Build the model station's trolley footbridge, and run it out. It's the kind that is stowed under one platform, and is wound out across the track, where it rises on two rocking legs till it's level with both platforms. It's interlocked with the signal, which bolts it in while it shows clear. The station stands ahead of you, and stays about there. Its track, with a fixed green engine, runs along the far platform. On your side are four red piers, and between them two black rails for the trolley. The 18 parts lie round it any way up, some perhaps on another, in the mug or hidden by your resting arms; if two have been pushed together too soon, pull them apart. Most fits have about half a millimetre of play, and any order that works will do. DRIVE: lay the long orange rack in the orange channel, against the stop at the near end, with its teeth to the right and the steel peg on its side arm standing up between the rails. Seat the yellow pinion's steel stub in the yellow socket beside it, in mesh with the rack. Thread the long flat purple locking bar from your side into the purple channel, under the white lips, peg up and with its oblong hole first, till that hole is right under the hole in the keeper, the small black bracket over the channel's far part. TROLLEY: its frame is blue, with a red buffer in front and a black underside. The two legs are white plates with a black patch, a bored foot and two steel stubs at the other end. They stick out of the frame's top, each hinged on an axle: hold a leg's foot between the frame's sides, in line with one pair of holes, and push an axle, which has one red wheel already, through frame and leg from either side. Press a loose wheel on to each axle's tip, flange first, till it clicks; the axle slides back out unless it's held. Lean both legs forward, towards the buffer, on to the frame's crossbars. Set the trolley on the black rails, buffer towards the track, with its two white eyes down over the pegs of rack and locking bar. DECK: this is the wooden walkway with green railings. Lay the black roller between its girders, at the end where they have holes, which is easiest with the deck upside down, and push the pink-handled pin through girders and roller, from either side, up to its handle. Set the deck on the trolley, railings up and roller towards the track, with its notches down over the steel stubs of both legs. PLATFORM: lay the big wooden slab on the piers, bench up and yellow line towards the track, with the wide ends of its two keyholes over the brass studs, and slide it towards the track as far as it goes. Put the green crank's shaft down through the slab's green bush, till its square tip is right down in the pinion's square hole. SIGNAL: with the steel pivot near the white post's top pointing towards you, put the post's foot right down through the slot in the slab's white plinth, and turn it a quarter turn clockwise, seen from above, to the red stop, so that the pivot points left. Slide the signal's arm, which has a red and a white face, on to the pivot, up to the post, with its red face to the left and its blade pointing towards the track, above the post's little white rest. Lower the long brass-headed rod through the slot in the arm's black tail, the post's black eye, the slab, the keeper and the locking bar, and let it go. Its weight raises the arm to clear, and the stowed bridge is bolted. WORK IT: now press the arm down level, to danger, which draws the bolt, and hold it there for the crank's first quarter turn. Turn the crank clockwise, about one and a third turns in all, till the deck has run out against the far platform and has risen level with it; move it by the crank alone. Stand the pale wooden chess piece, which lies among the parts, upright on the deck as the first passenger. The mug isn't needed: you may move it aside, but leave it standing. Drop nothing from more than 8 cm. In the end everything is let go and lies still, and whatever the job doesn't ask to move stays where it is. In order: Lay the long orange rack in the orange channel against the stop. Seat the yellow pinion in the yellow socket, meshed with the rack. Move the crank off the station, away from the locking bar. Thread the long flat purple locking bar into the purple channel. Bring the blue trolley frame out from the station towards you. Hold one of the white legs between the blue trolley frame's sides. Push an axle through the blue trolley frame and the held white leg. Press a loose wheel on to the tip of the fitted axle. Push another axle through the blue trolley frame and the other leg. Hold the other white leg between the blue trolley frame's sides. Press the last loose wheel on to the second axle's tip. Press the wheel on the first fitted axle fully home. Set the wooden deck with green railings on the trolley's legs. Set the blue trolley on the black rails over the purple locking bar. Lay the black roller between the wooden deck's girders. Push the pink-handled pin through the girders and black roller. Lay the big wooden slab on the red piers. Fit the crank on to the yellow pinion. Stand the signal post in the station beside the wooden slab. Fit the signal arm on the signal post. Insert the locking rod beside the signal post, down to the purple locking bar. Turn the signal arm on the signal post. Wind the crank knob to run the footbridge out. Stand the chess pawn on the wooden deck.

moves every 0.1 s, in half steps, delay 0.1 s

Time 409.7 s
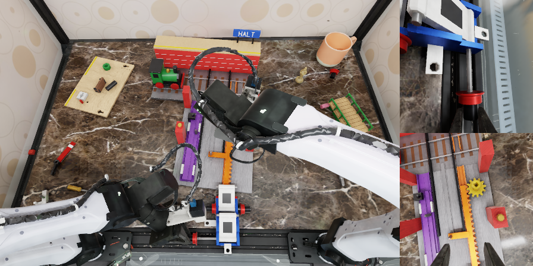C564 R521634321504588548596510473038 L488669257558572462499454411017

R503516503489492502500 L500504506508496501490
R501516502489492502500 L500504506508498501490
R500516500489492502500 L501504507508498501490
R501516502489494502500 L501502507508498501490
R500516500489494502500 L501502507508498501490
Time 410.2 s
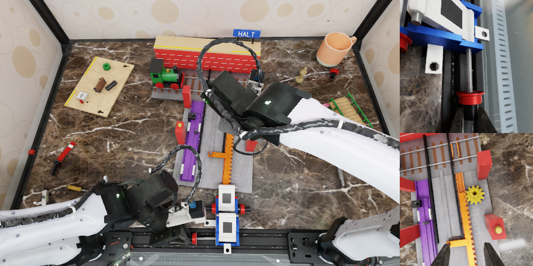C564 R523634325505588548596510473038 L488669257558573464500456410017

R498514494488494505500 L501502507507498499490
R495512491488492505500 L501502507507498499490
R492510488488492505500 L501502507507498499490
R493510485488492505500 L501502507507498499490
R493510485490494504500 L501502507507498499490
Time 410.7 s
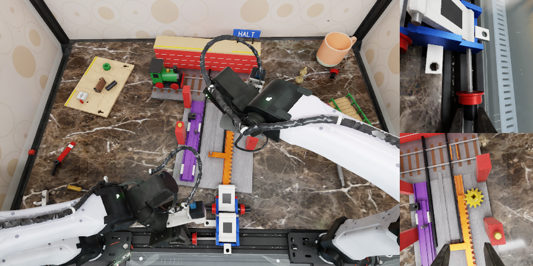C564 R524635326505588548596509474038 L488669257558573464500456410017

R493510485490494504500 L501502507507498499490
R493510485490494504500 L501502507507498499490
R494510484490494504500 L501502507506498498490
R494510484490494504500 L501502507
R494510484490494504500 L501500507
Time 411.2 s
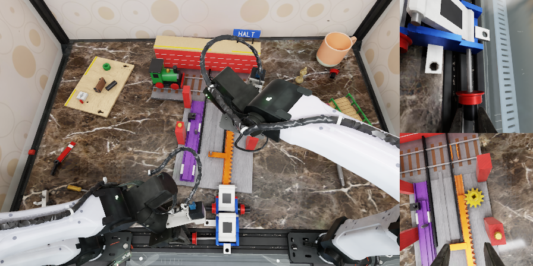C564 R524635326504588548596510474038 L488669257558574466500458409017

R494510484490494504500 L502500506
R494510484490494504500 L502500506
R495510485490494504500 L502500506
R498508489491496502500 L502500506
R501506492494498500500 L502500506
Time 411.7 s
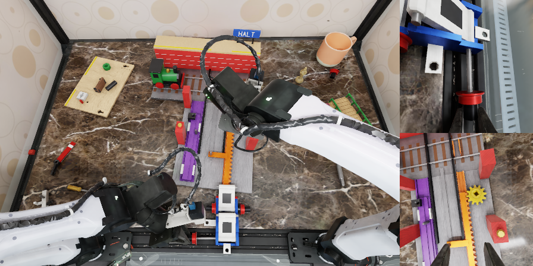C564 R523635325502589545596511475038 L488669258558574466500458409017

R503506492 L502500506
R505504493 L501500504
R505504493
R505506493
R505504493
R505504493
R505506493
R505504493
R505506493
R505504493
R523506517 L500500500504500502490
R540508542499502498500 L500500500507498502490
